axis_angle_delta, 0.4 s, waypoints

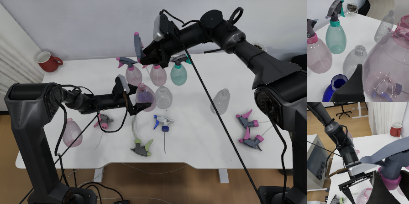R 418 74 371, -3 89 -44, 99 -3 -14, 29. L 383 100 174, 29 -88 -38, -92 -37 15, 75. Camera 2 -1 850, 47 9 -88, 0 -100 -10

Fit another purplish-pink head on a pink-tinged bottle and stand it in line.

right position: -0.2 2.2 1.0; rotation: 0.98 0.03 0.19 4.0; gripper: 0.0
left position: -0.3 -1.4 0.0; rotation: -0.23 0.36 -0.90 2.5; gripper: 3.6
